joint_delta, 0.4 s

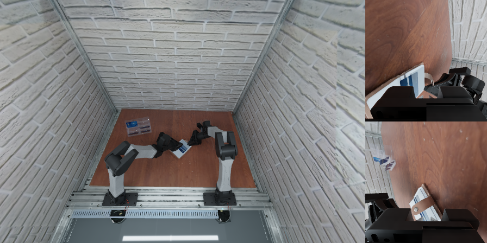R joints 6 125 80 -33 -50 16, 368 -129 36, 6 77 -63, -5 -63 -78, 18. L joints -41 113 56 23 3 -88, 349 -68 64, 60 -58 -55, 39 -39 83, 13. Camera -118 -52 935, 62 -2 -78, -1 -100 2

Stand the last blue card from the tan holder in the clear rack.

R500499494506506501501 L499542528497501503501
